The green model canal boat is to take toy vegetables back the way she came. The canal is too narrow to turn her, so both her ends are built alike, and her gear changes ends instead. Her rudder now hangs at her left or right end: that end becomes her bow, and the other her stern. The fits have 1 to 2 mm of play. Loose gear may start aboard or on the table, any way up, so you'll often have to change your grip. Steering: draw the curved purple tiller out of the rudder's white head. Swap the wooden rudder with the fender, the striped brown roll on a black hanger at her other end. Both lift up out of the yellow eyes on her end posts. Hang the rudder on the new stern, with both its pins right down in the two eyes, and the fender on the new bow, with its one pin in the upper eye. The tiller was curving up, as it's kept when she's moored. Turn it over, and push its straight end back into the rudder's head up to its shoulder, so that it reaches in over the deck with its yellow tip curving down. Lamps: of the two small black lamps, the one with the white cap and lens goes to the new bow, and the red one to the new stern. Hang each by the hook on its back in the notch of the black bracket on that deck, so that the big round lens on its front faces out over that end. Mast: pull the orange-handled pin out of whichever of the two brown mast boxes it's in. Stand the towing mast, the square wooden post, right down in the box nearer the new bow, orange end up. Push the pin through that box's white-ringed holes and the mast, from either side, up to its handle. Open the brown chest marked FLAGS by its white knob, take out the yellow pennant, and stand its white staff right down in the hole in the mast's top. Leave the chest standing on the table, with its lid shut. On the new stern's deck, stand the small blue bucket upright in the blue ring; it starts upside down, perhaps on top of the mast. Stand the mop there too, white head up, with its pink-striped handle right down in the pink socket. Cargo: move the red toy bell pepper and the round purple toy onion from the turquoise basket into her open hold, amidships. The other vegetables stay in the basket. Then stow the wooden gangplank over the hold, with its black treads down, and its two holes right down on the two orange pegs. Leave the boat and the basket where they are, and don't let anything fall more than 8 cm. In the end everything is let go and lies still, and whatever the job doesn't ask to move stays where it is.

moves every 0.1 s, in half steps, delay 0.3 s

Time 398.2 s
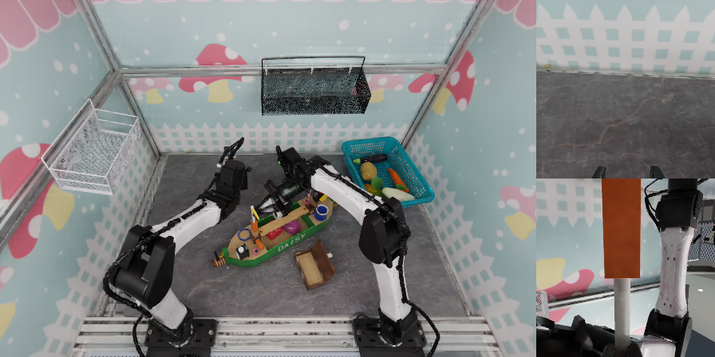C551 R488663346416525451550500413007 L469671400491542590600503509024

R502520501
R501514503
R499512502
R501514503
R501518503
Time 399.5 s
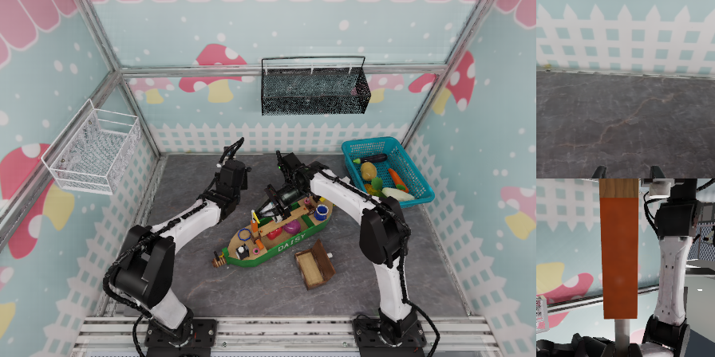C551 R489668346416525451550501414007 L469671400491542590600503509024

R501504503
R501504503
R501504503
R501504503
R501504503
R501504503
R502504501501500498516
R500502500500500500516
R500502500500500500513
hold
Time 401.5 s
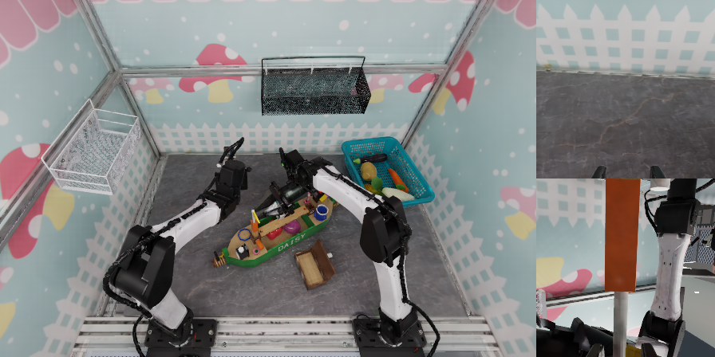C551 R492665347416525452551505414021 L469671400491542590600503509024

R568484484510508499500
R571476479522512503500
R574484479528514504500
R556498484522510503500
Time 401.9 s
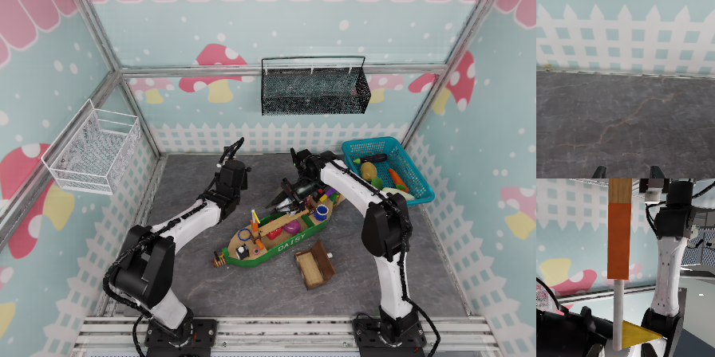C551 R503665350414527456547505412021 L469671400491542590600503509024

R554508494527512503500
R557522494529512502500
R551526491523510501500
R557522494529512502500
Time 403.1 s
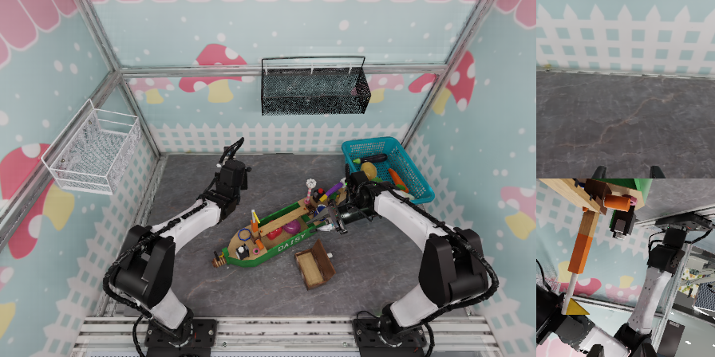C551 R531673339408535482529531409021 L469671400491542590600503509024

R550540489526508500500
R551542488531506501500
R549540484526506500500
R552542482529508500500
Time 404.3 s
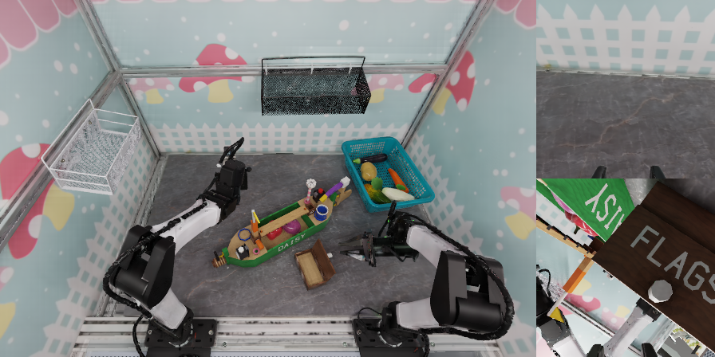C551 R557693332408536515512562423021 L469671400491542590600503509024

R512518482505500503500
R511516483502500504500
R505512484
R497512486498500503500
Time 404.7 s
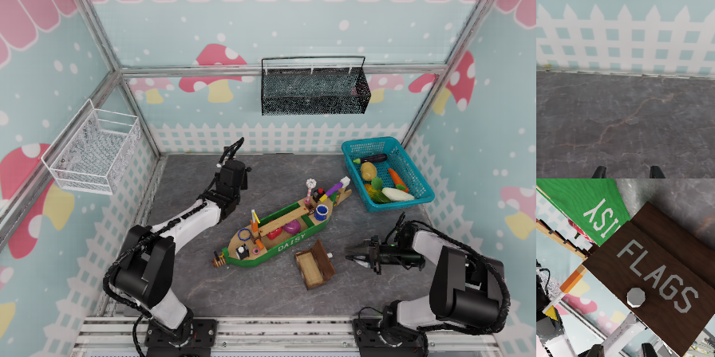C551 R561697330408535520511568428021 L469671400491542590600503509024

R489512488
R487512491
R488508500
R489502502
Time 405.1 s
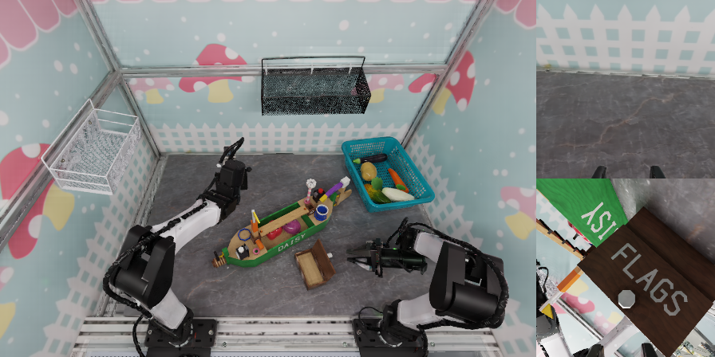C551 R562699328408534520510570429021 L469671400491542590600503509024

R492500502
R494500501497502505500
R494498498496500507500
R493498496496500507500
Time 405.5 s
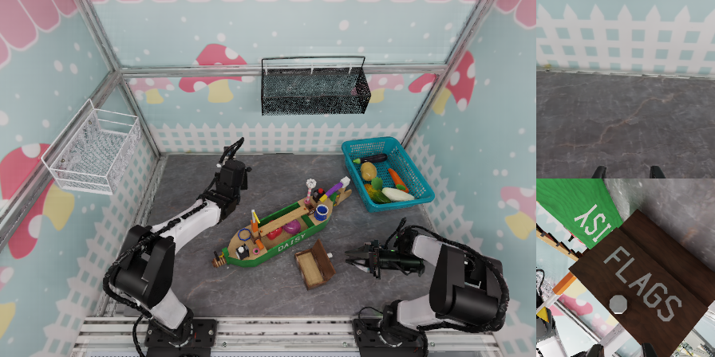C551 R561700328409535521511570429021 L469671400491542590600503509024

R493496496496500507500
R495498497496500507500
R495498497496500507500
R497498498497500505500
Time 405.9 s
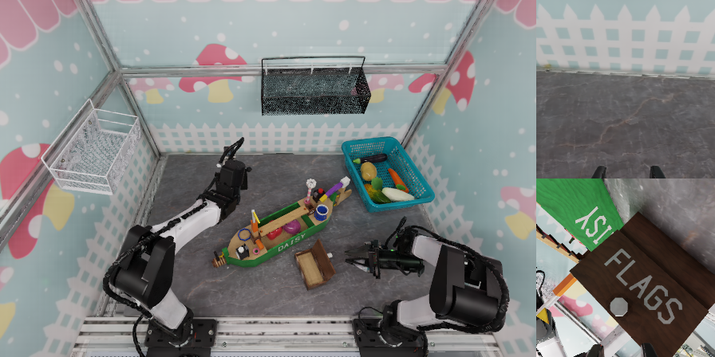C551 R561700329409535521511570429021 L469671400491542590600503509024

R497498498
R498498496
hold
hold
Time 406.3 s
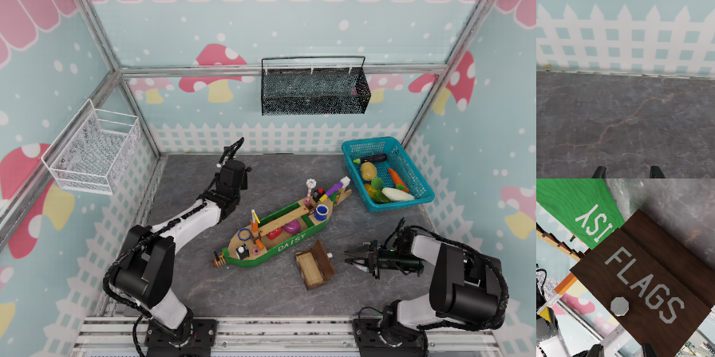C551 R560700329408534521509570429021 L469671400491542590600503509024

hold
hold
hold
R493502503501500498522
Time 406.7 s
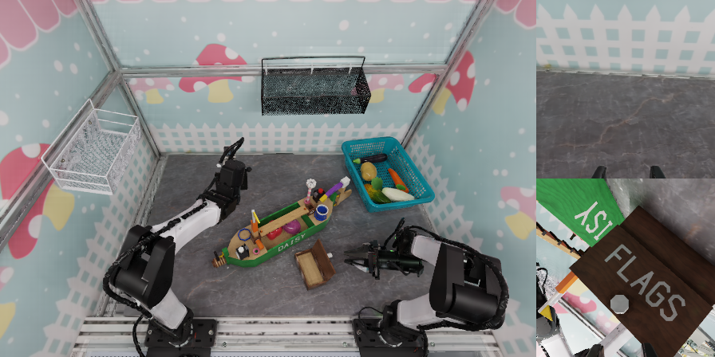C551 R560699328408533521509569428021 L469671400491542590600503509024

R484506506502500497522
R476508511505502496512
R474506521508506495500
R475506531509508497500
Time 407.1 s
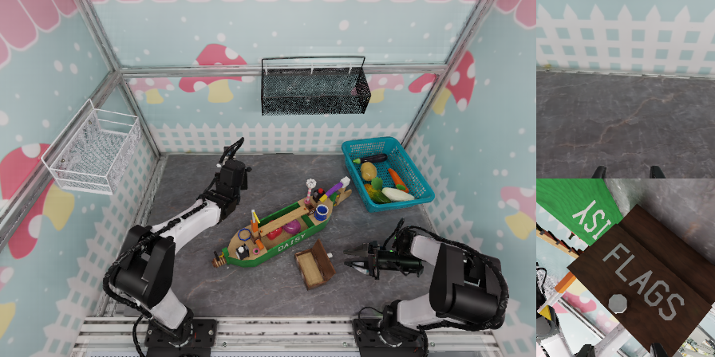C551 R559700327408533519509568427038 L469671400491542590600503509024

R478504538508508498500
R489500538508508498500
R492498538508508498500
R490498534509508497500
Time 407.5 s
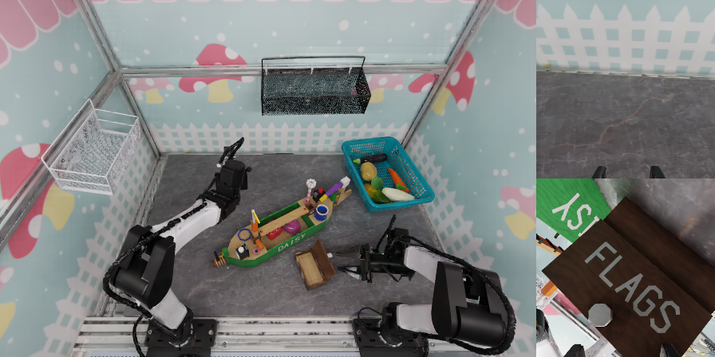C551 R553702326408534518511567427044 L469671400491542590600503509024

R486500529509506497500
R488500530510506495500
R492500535512508493500
R492500535512508493500
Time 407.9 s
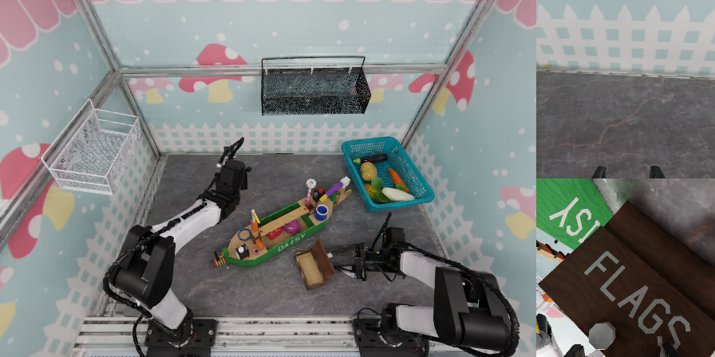C551 R551703327407533518510567426044 L469671400491542590600503509024

R494500534512508493500
R500498533513508494500
R504496531513508494500
R506498528512508493500
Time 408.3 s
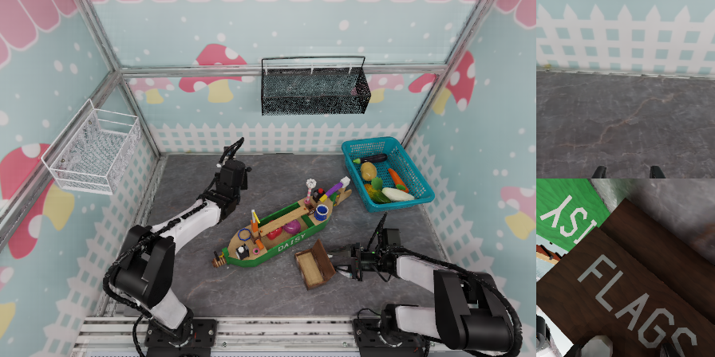C551 R548704328407533518510566426044 L469671400491542590600503509024

R505498525512506493500
R505498522512506493500
R504498519510504495500
R502498516508504495500
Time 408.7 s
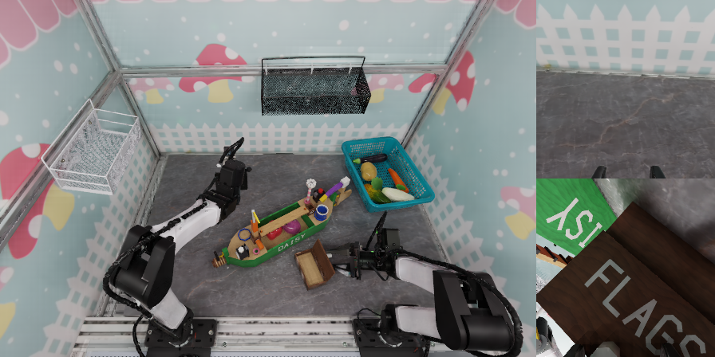C551 R548704329407533519509567426044 L469671400491542590600503509024

R501496510507502497500
R501496506
hold
hold
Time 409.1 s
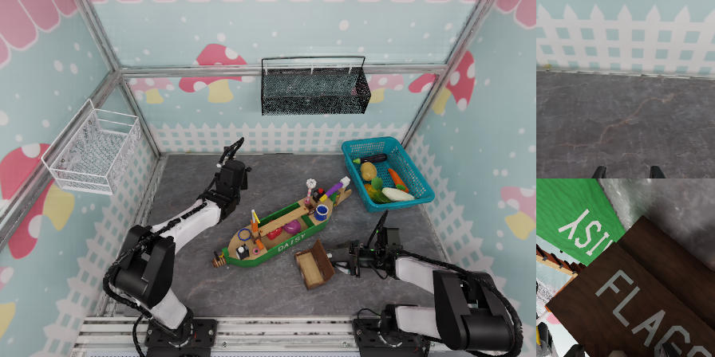C551 R548704331409534522509569428044 L469671400491542590600503509024

R500500500500500500460
R500500500500500500460
R500500500500500500478
R501500498499500502488
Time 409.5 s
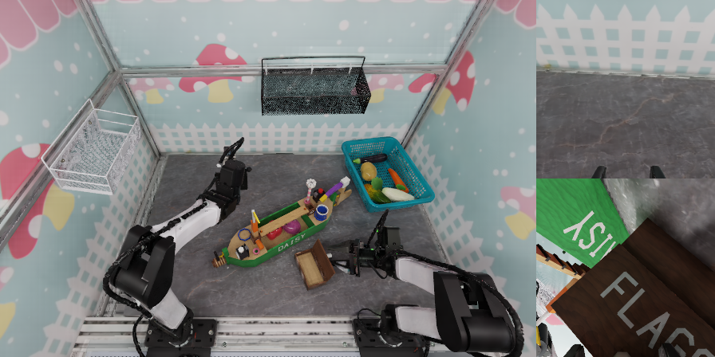C551 R548704332409535523509570429033 L469671400491542590600503509024

R501500498499500502488
R501500498500500500488
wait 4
R499496497502500494490
R497492498504500486490
R494488498508500477490
R488488500511500469490
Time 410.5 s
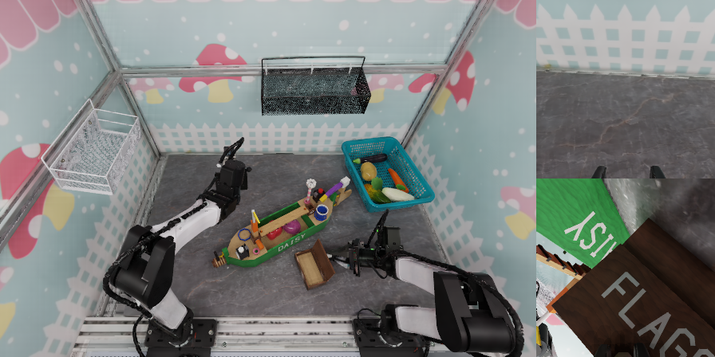C551 R548704332409535523509570429014 L469671400490542590600503509024

R487486501511500464490
R487486506512500460490
R490488508512504460490
R491488511513506458490
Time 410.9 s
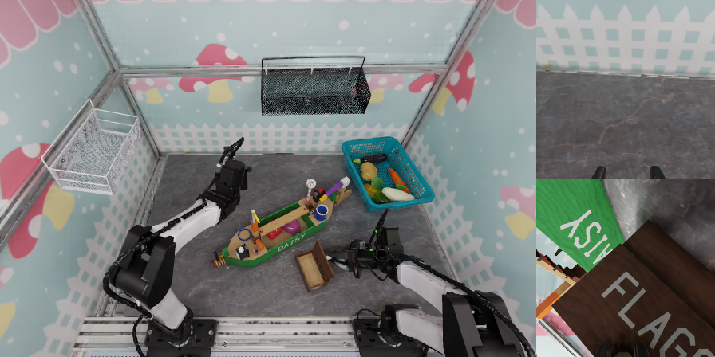C551 R547703330415546525519572433014 L469671400490542590600503509024

R491490511513508458490
R491490513514508457490
R491490518516510458490
R492490519516512458490
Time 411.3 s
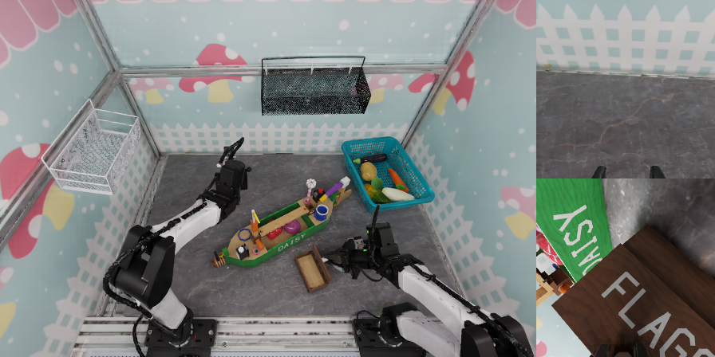C551 R544702328425561526536570439014 L469671400490542590600503509024

R492492519516512458490
R491494518516514458490
R492496519517514459490
R491498518517516459490
